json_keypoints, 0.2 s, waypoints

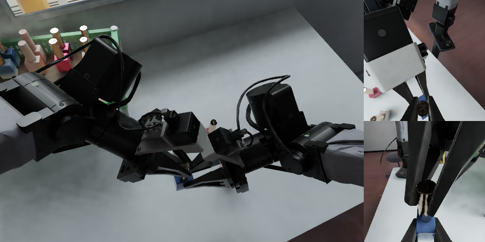R 184 -22 147, -24 93 -28, 97 25 -2, 21. L 183 -12 200, -24 -78 -58, -96 27 3, 14. Camera 24 13 627, 49 -5 -87, -6 -100 3
{"right": {"points": [212.8, -134.0, 179.8, 164.3, -27.3, 147.1, 203.7, -17.3, 146.5]}, "left": {"points": [212.0, 82.0, 269.6, 167.0, -7.1, 200.8, 199.8, -16.3, 199.7]}}

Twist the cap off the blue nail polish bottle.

{"right": {"points": [189.9, -138.5, 186.4, 197.0, -22.9, 153.7, 216.7, -25.9, 153.5]}, "left": {"points": [193.0, 85.2, 275.1, 180.9, -12.9, 206.3, 200.9, -13.3, 206.3]}}
